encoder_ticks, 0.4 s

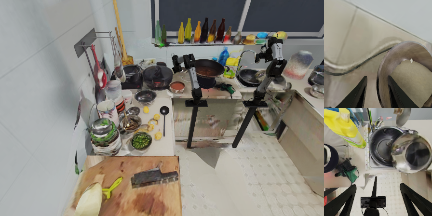R joints -14 77 98 -85 -6 -12, 268 -328 310, 45 -1 -89, -2 -100 0, 92. L joints 21 132 101 -32 16 -3, 528 436 43, 52 -9 -85, 28 -92 27, 45. Camera -1185 580 1019, 74 2 -67, 2 -100 -1
1889,2919,3162,1081,1981,1915,92,2290,3545,3201,1689,2227,2010,45

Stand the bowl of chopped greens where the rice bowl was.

1889,2919,3162,1081,1981,1915,92,2296,3386,3263,1516,2189,1950,46
